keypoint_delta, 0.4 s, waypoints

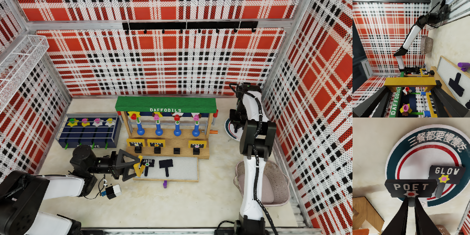R 296 823 623, 0 100 2, 98 1 -20, 13. L -143 676 336, 100 -1 -3, 1 100 -1, 77. Camera 877, -1 77 64, 100 1 0

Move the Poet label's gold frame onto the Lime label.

R505523502510499487485499492 L499501501500459500501540498
